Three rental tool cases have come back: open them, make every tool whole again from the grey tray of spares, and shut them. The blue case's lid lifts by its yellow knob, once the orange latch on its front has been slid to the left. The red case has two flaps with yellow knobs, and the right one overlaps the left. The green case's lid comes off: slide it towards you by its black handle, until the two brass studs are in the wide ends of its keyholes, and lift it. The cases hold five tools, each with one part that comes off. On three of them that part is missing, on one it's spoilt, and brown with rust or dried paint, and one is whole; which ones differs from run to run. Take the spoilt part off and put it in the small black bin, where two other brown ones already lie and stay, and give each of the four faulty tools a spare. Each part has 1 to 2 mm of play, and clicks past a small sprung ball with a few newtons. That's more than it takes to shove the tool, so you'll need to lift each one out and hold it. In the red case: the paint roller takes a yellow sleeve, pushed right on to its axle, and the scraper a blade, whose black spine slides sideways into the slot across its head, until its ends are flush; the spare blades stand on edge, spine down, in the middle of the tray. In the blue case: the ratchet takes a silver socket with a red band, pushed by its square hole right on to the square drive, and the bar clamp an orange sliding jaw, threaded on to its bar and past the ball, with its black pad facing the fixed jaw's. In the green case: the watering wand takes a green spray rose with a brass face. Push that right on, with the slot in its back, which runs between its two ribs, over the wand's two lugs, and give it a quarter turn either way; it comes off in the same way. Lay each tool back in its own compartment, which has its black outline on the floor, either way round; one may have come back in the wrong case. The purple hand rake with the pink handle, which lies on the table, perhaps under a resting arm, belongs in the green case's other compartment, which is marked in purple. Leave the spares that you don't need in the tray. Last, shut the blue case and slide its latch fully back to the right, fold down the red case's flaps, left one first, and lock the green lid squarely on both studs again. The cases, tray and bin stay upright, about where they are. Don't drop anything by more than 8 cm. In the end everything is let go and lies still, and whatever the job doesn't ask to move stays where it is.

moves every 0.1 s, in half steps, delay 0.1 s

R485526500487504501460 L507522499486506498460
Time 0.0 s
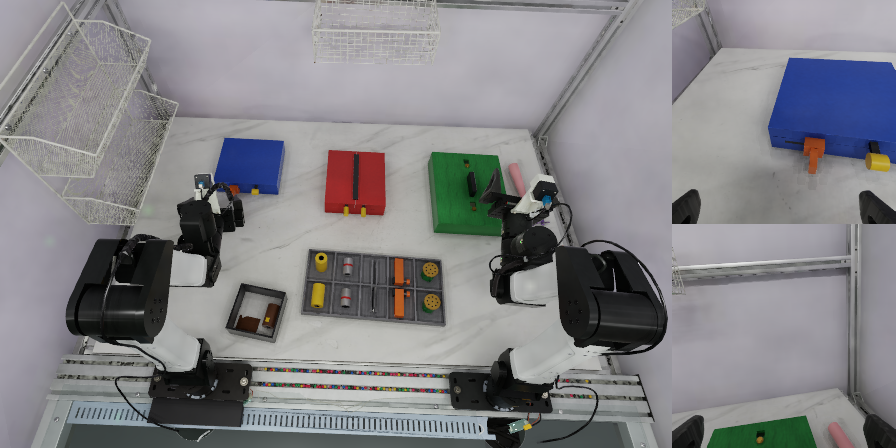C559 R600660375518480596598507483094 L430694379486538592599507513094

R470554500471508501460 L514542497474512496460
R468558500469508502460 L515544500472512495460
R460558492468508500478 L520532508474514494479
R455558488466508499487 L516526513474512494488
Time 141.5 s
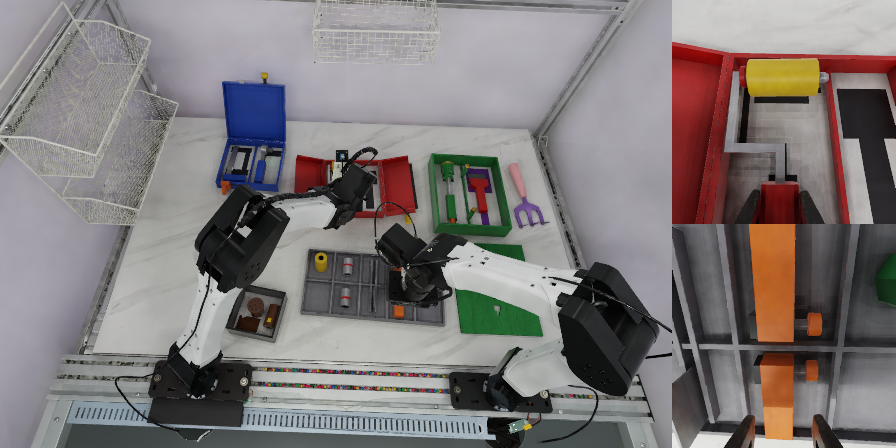C559 R541707319495600505600505492034 L507708394501569573600499500022

R491516511493502495500 L507508505500500500490
R492512510 L507504505
R494512508497500497500 L505506504500500500490
R494514508495500496500 L504508502
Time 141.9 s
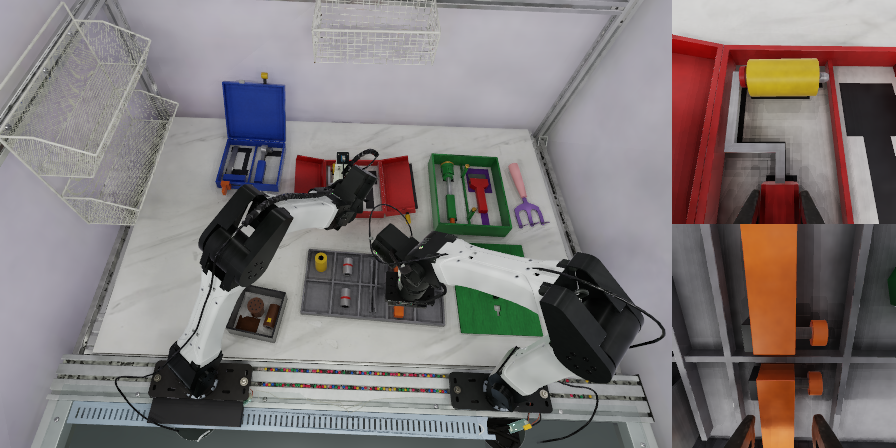C559 R540709319498600502600502492034 L507710394500569572600500500022

R494514508495500496500 L503508503
R492510508 L501506503
R494506508 L503504503
R492502510 L501504503
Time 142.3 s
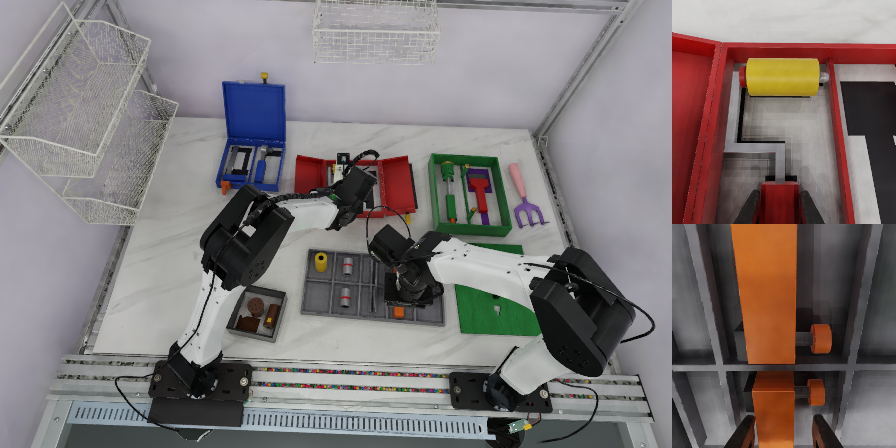C559 R540711319500600500600500492034 L507710394500569572600500500022

R492502508 L501504503
R494502508 L502504501500500500514
R494502508 L502504501498500499513
R495502507 L502504501498502499512
hold
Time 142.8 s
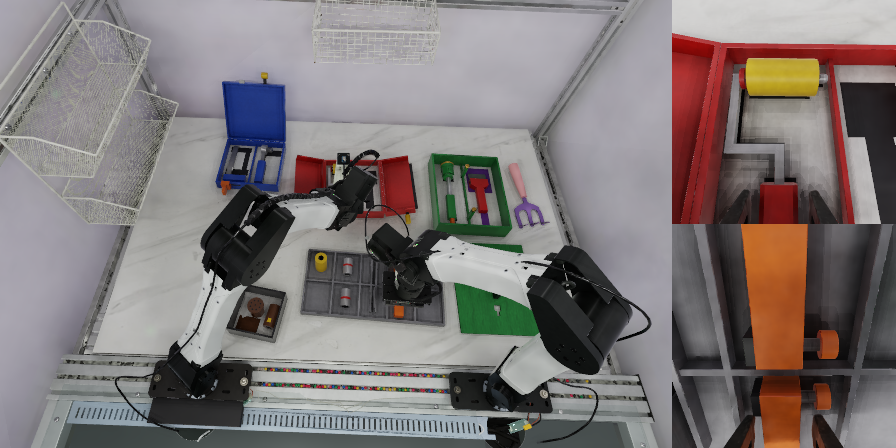C559 R540711320500600500600500492034 L508710395500569572600500500033

hold
hold
hold
hold
hold
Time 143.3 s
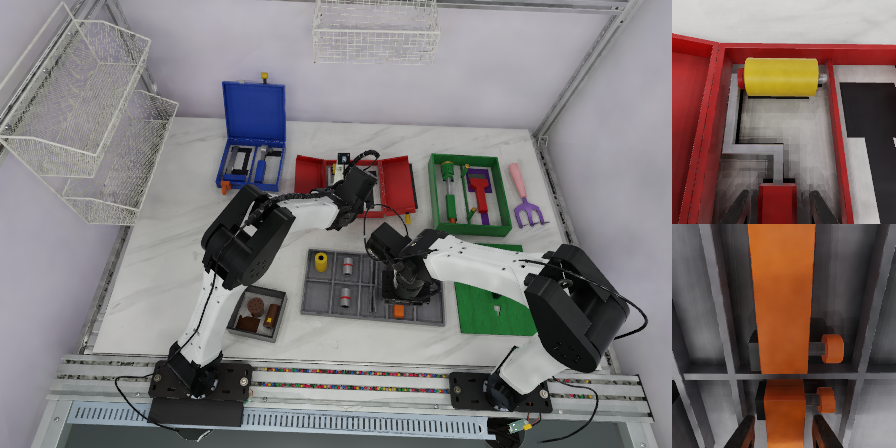C559 R539711321500600500600500492034 L508711395500569572600500500033

hold
hold
hold
hold
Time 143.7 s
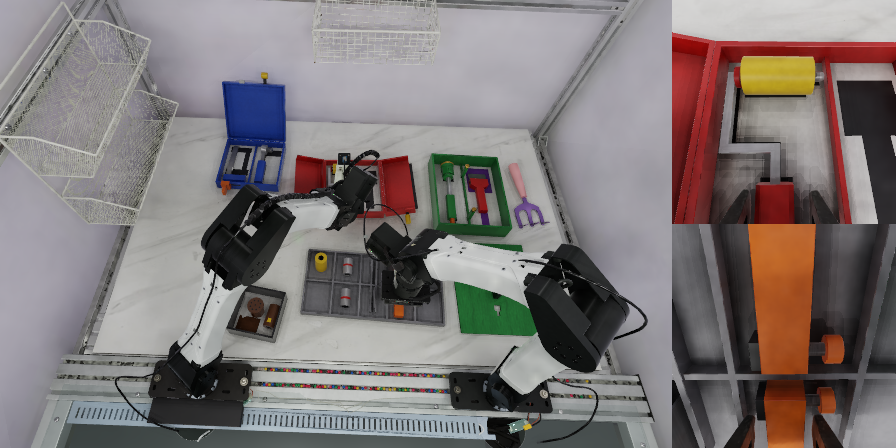C559 R539711321500600500600500492034 L508711395501569572600499499033

R500500500500500500466 L498486499503500499500
R500500500500500500466 L498472499503498497500
R501500498500500500482 L498446499509498495500
R500500500500500500481 L498420499512498492500
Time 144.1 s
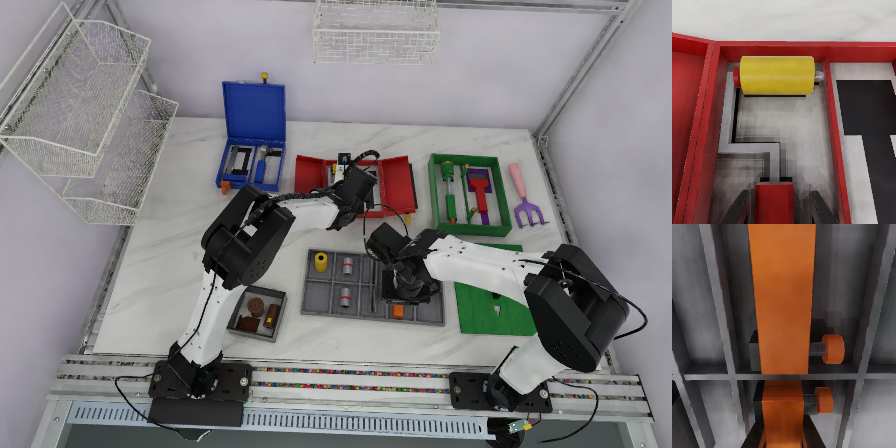C559 R539711321500600500600500492019 L508711395501569572600499499033

R501500498500500500481 L484412502510502491489
L469416507506506492489
L442446509497510497493
L418476514488512504500
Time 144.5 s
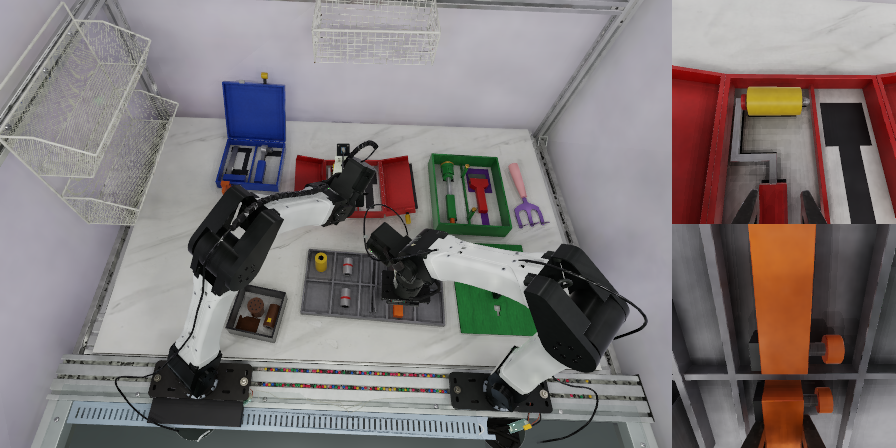C559 R539711321500600500600500492019 L508700396506566575600495497023

L411494511482512506500
L414496508482512506500
L420488504485512505500
L422482505486512503500
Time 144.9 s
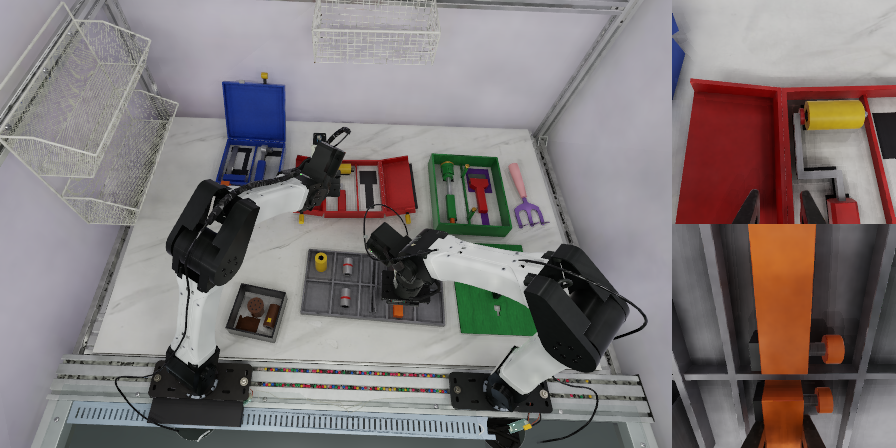C559 R539711321500600500600500492019 L493700400506572569600497495023

L446480499490508502500
L443482502491508501500
L439482505491508501500
L427478513491508501500
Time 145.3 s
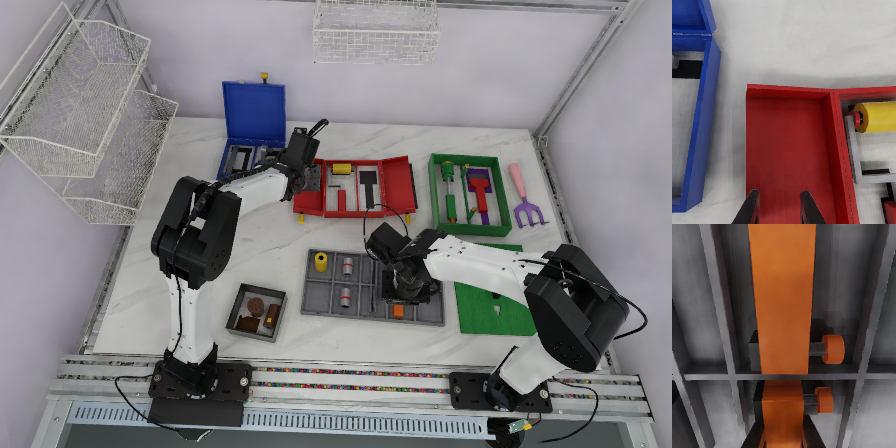C559 R539711321500600500600500492019 L482701402506577564600498493023

L443474511496506500500
L442468515497506501500
L445466518498508499500
L434468523496508500500
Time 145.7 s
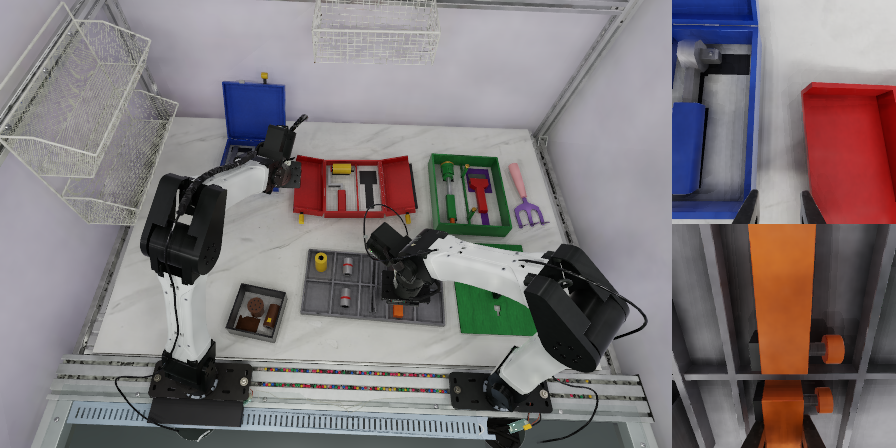C559 R539711321500600500600500492019 L470702404505581559600500492023

L421474528496506500500
L413484527493504501500
L417500522488506502500
L451510508488508502500
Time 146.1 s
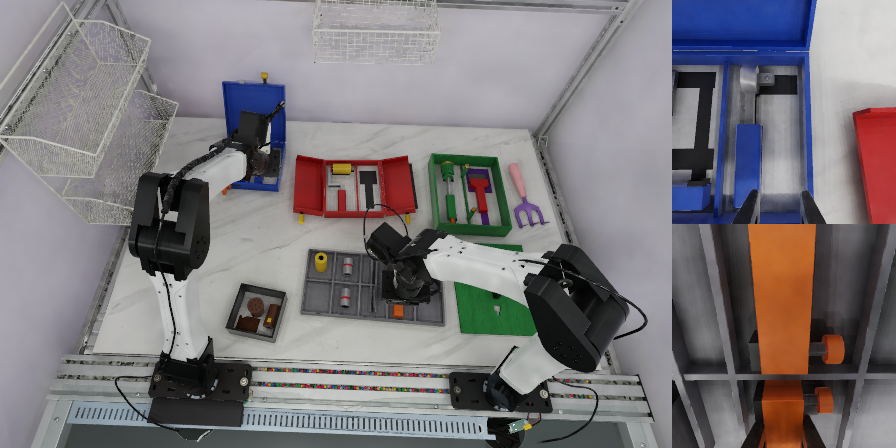C559 R539711321500600500600500492019 L456698409505581558600500492023

L452524506487508501500
L444528505484508502500
L434526514484508502500
L446518510487504501500
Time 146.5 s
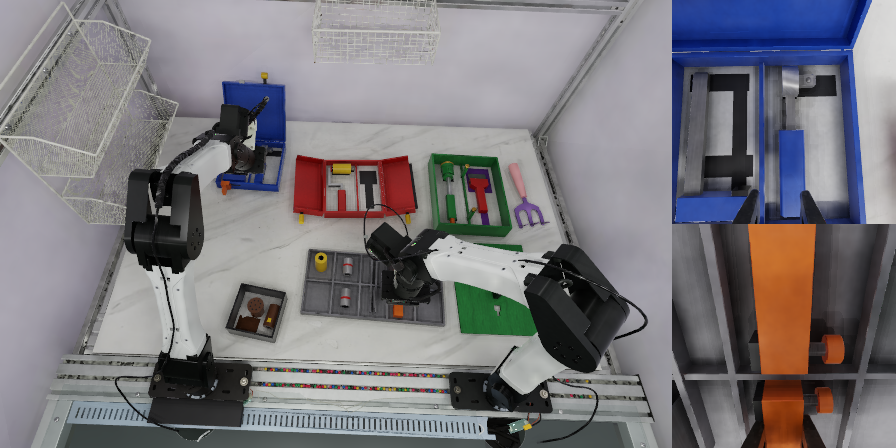C559 R539711321500600500600500492019 L447700412505584554600501490023

L450512510491502501500
L463510511494500500500
L468508515
L470508516
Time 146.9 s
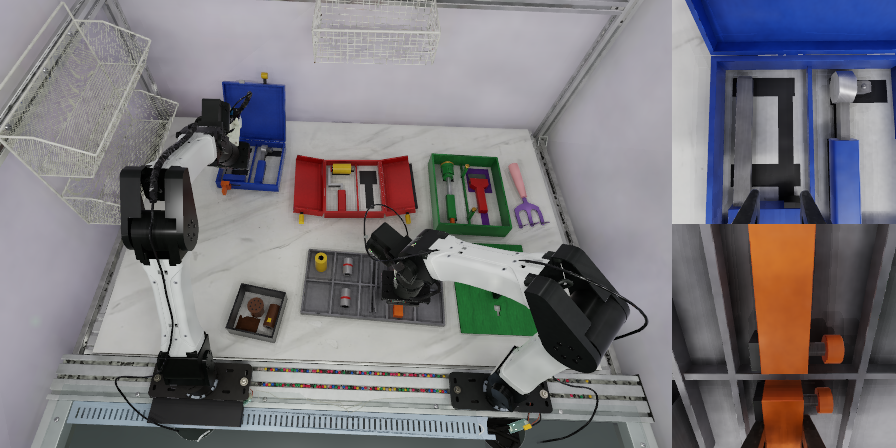C559 R539711321500600500600500492019 L438701414503586551600502491023

L469508511496498498500
L472506510
L480506507
L484506506
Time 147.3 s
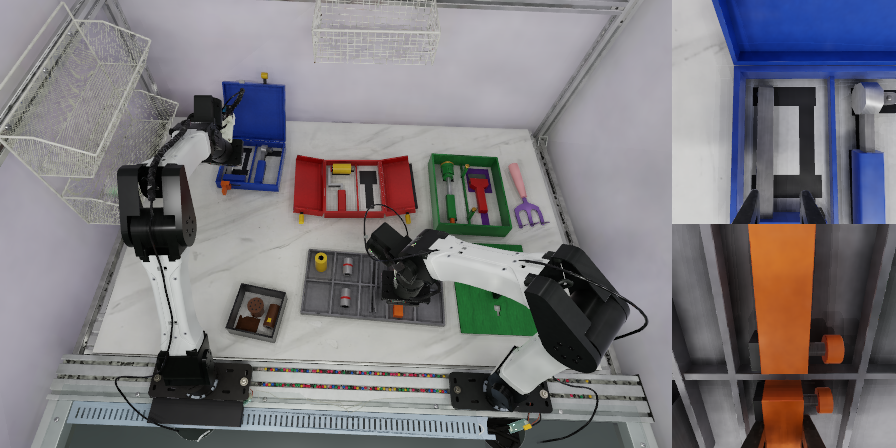C559 R539711321500600500600500492019 L433701417502586551600502492023

L484508506499498497500
L487508505
L487508505
L489506506
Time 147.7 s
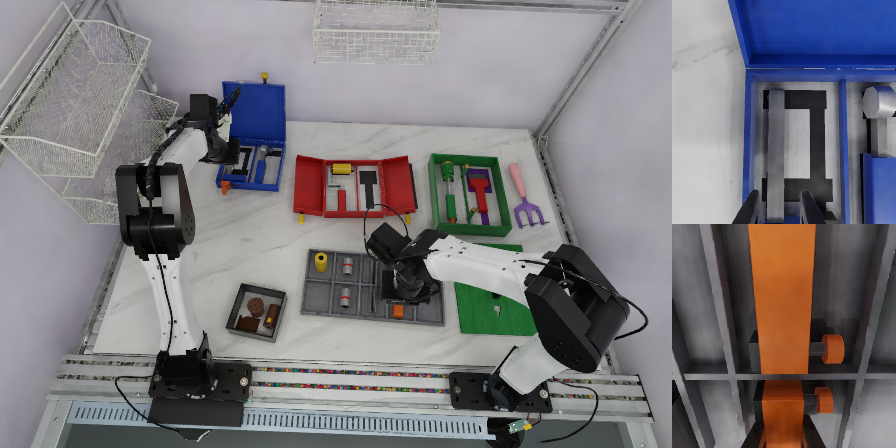C559 R539711321500600500600500492019 L431701418502586551600502493023

L491504507
L494504504
L497504503
L499504502
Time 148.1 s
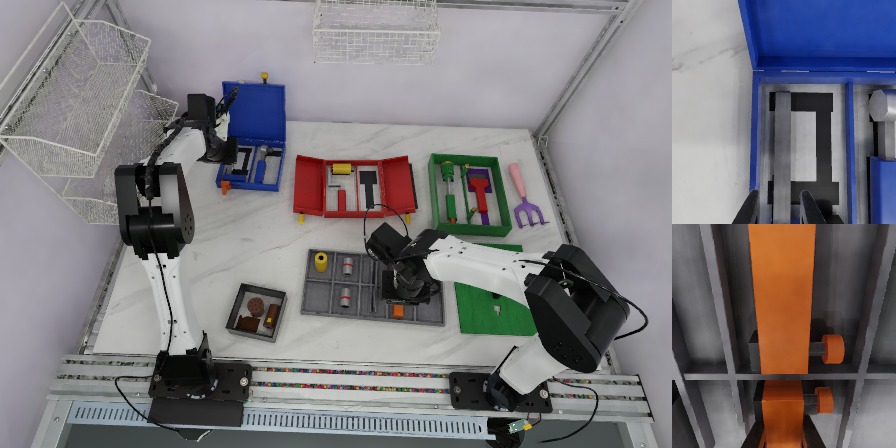C559 R539711321500600500600500492019 L430701418502586551600502493023

L499506502
L499504502
L499506502
L498504499
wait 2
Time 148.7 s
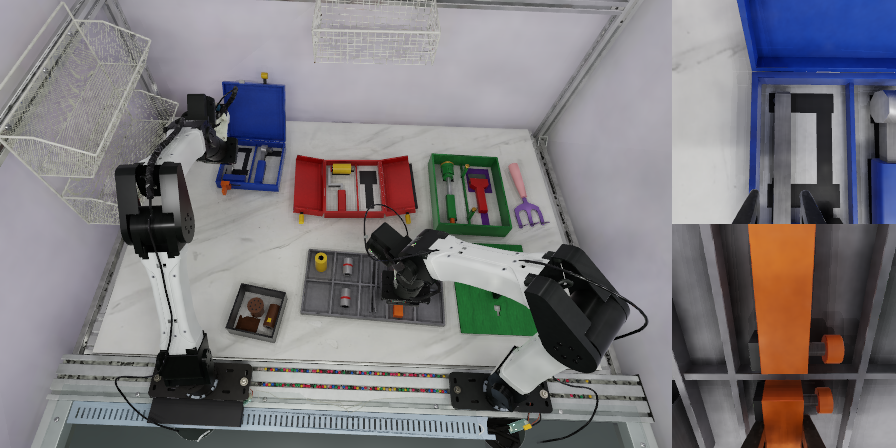C559 R539711321500600500600500492019 L430702419503586551600501493023

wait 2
L504516500496500500500
L507530499494500500500
L510538498491500501500
L509530495494500500500
L505524498496500500500
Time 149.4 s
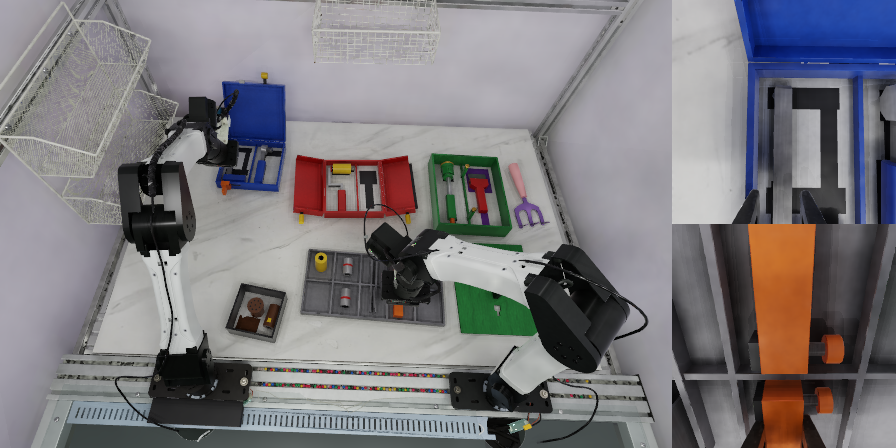C559 R539711321500600500600500492019 L430706418503588548600500493023

L502516501
L504520502497500501500
L504522502
L504518502497500501500
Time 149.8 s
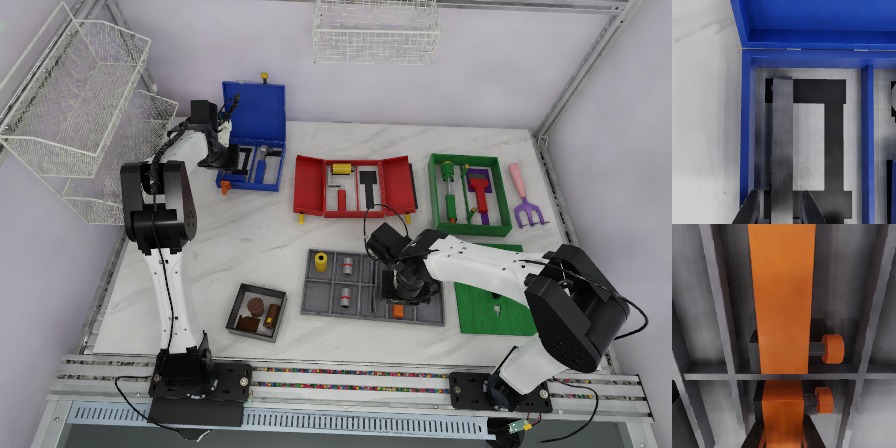C559 R539711321500600500600500492019 L430709417503589546600500493023

L503516503
L500516504497500501500
L500516504
L499514502
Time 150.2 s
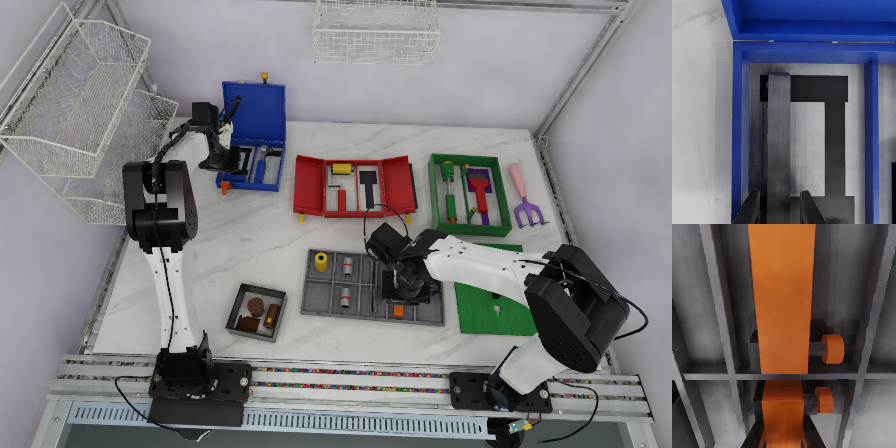C559 R539711321500600500600500492019 L430711418505589545600499493023

L501510498
L499508497
L501508498
L499508497498498504478
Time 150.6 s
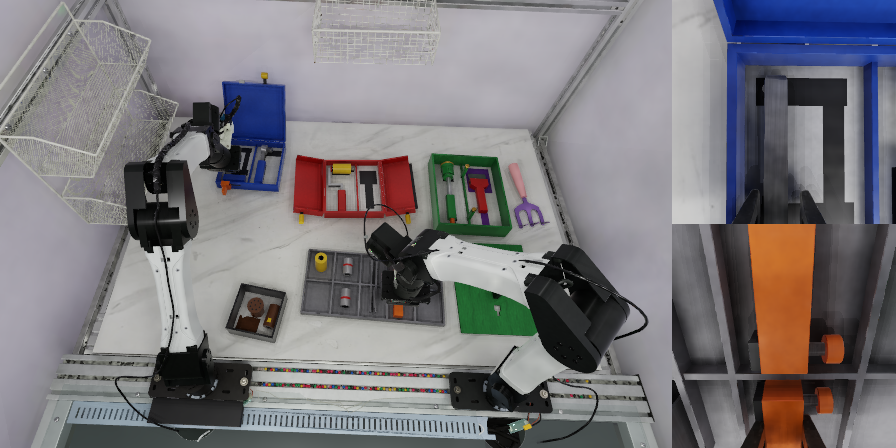C559 R539711321500600500600500492019 L431712418505589545600498492022

L499508497498498504478
L499506497499498502488
L499506497499498502488
L499506497499500502488
L499506497
L499506497
L499506497
L499506497
L499506497
L499506497
L499506497
L499506497
L499506497
L499506497
L499506497
L499506497
L499506497
R499486502505500504490 L499490502502500501490
R499472502510500508490 L500472504506500500490
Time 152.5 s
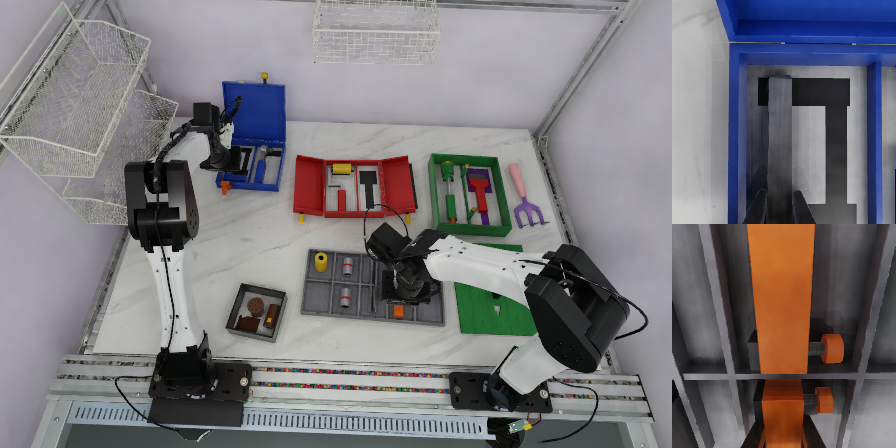C559 R539711320500600500600500492019 L430712418504589545600499493014

R497446503517500516490 L500442504513500501490
R492426508525500523490 L500410504516500502490
R489426515529496523490 L500380506523500503490
R487436521532492522490 L501350507528500501490
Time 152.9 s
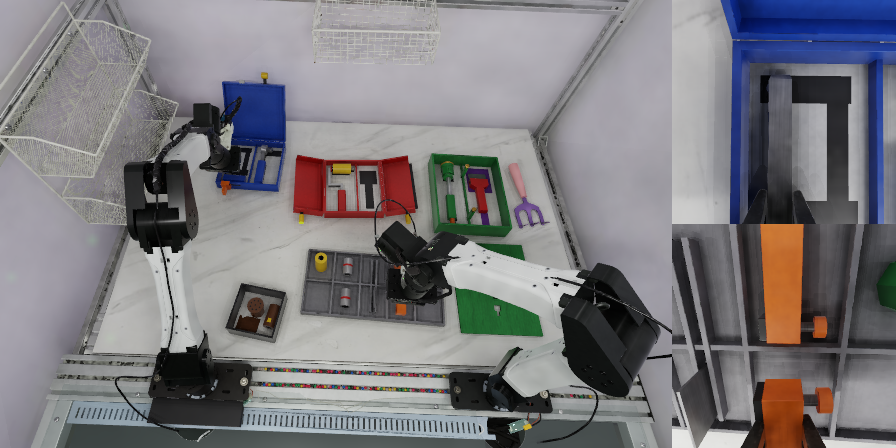C559 R540703320492599509599509493019 L430711418503589545600501493014

R488464519523494512490 L505356513529502499490
R479466524530486510490 L522362500524504488490
R468456530540480514490 L536382482517506479490
R463448532545478517490 L551402456509508469490
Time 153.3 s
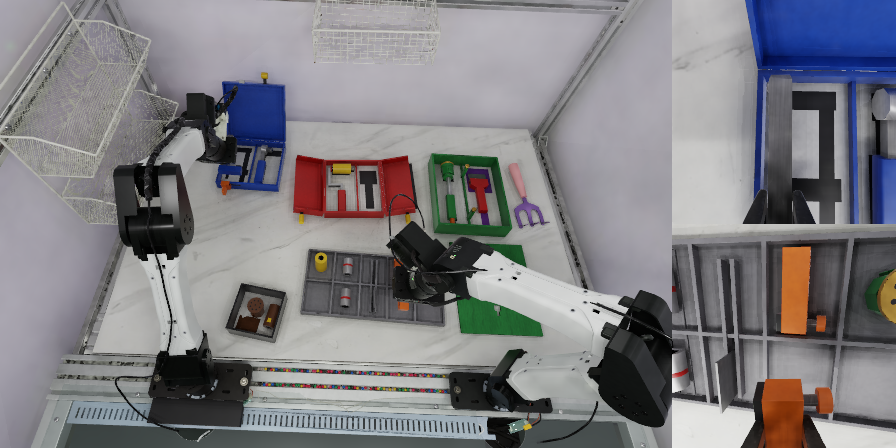C559 R539697320485597518599516497019 L429700417501586551600502494014

R461440536548478520490 L565410438503510462490
R461444536544480518490 L573410435502512458490
R465450533541482517490 L576408432503514456490
R464448530541482517490 L577408430503514456490
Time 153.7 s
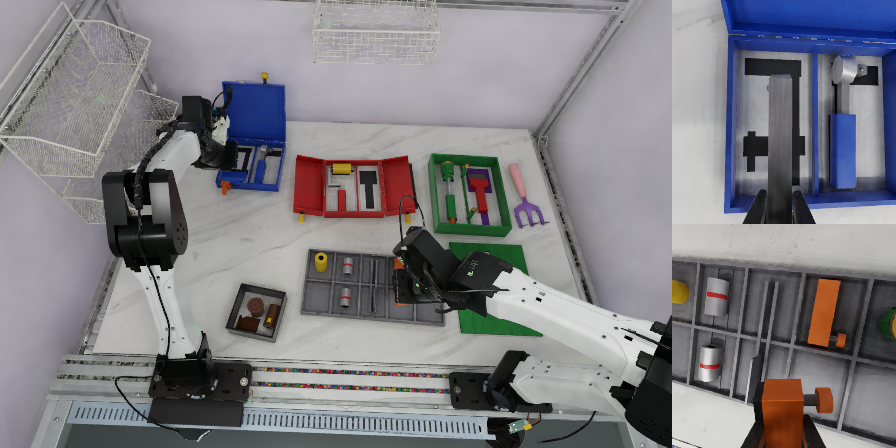C559 R537691322475591533597522511019 L435696407513587547599489492014

R464448529541482517490 L577408428501514455490
R467452527535486515490 L567412443503512462490
R466450529535486515490 L568414441503512460490
R464448529536486517490 L568416435502512460490
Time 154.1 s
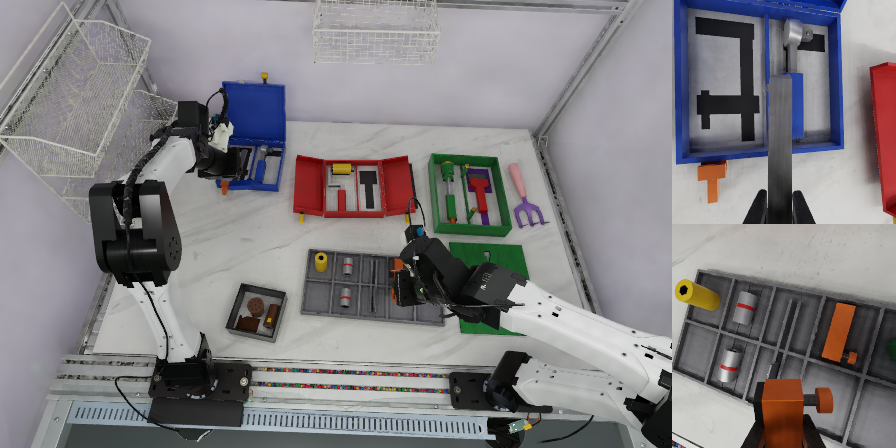C559 R534686322468585542594525521019 L443692397528586543596474490014

R463444526538484518490 L572416421501512457490
R466446525534486516490 L563416437503512462490
R461442525535486519490 L565414436503512460490
R462440523537484520490 L567416433502512460490
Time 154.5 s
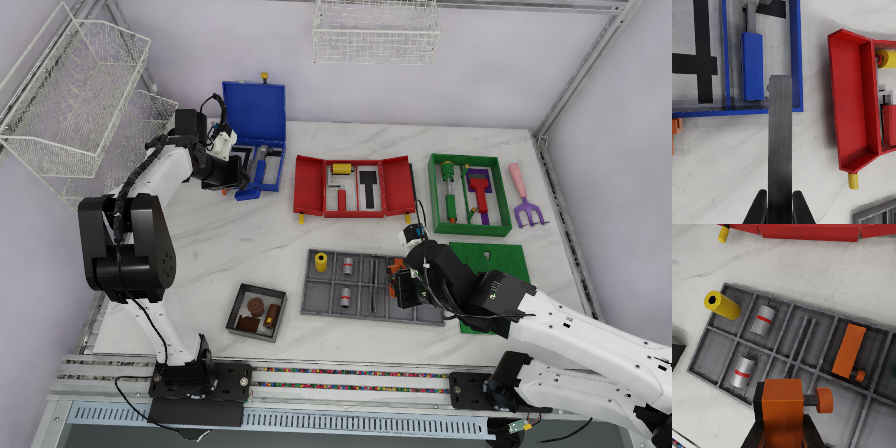C559 R532683323461579548591526531019 L449688387540583538592461489014

R461436521539482521490 L572418420499512456490
R465440522534486518490 L559422440502512464490
R462436523535486521490 L559420440503512462490
R463436521537486520490 L562420435502512460490
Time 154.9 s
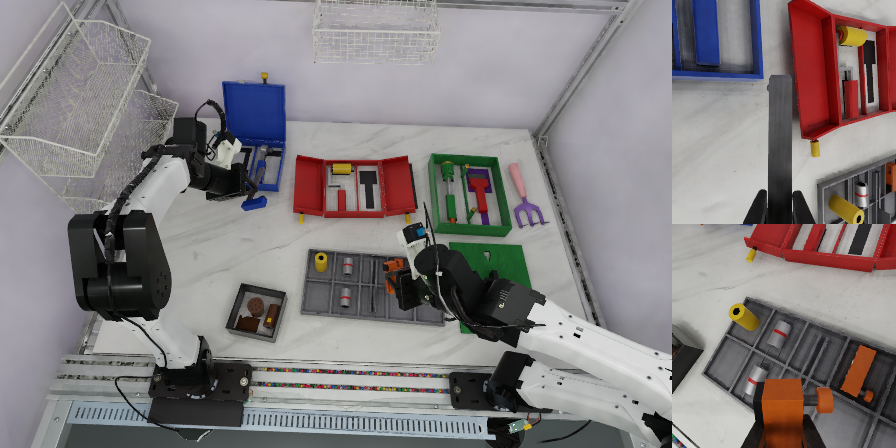C559 R530679323454571553588526540019 L456684377551579534586450489014

R462430519540484523490 L569420418499512456490
R460422518544482525490 L573414413500514452490
R459416520545480527490 L575410414501514451490
R458416517543480527490 L571414417498514452490
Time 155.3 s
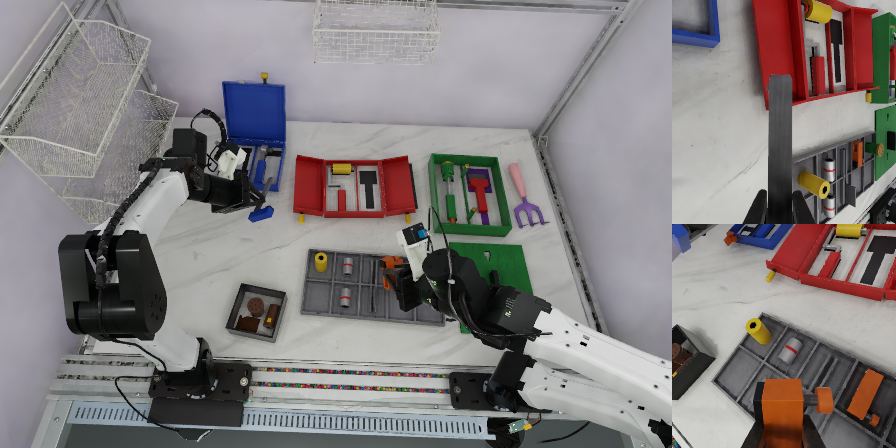C559 R528675324448563557584525549019 L461681368561574530579440489014

R457414515545478527490 L571416417498514452490
R458412513545478527490 L569416416497514451490
R459412511544478529490 L568416414497514451490
R459406509546476530490 L568414415499514450490
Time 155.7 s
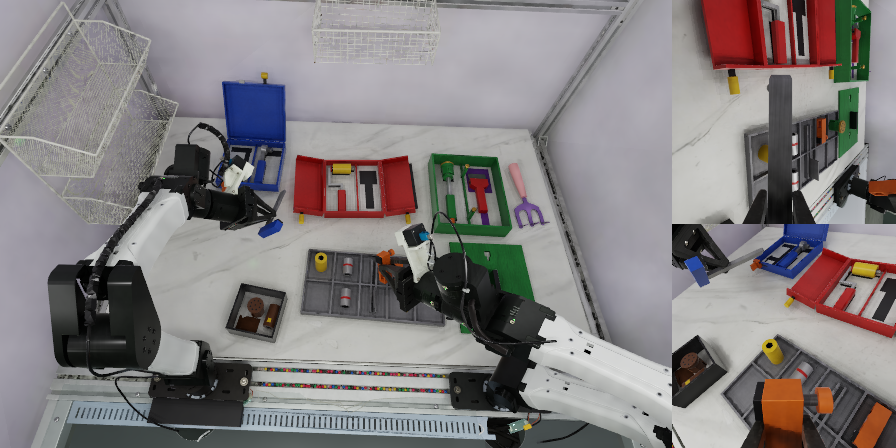C559 R525670325438549561577521561019 L470677355574563523566426491014

R462404508546476530490 L569412416499514450490
R465404507546478530490 L565414421499514450490
R464400504548476531490 L565410423497512449490
R466398503548476531490 L563410422497512449490
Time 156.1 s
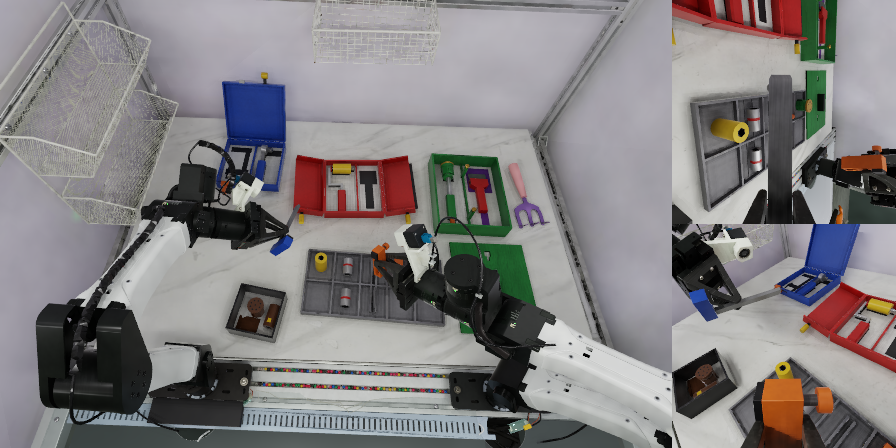C559 R522664325429536561569517570019 L478672342584552518553416493014

R469400502548478531490 L559412427498512452490
R473404502546480530490 L558404429499512450490
R475410503545482527490 L557398431499512450490
R479414504544482525490 L557394426500514448490
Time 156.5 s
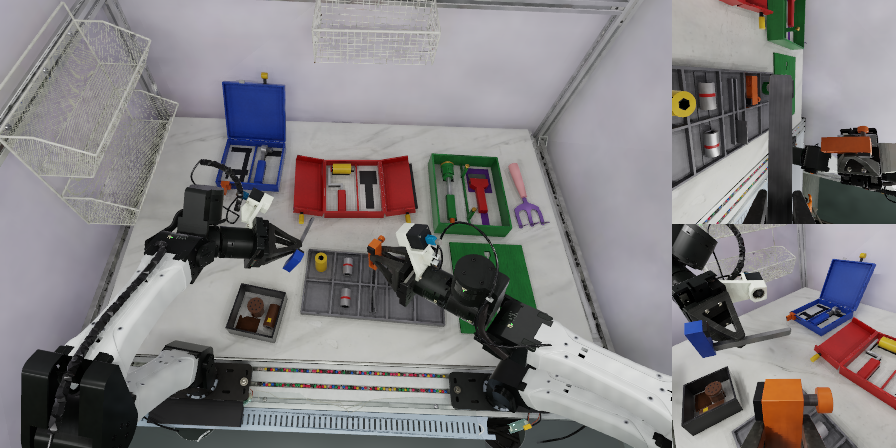C559 R520658326422521559562511578019 L486668332591538515539408498014

R482424501536486522490 L541404443502512458490
R483432499533488520490 L537408442507512457490
R482440497529490519490 L538412434509512458490
R483446499528492516490 L543416416511512457490
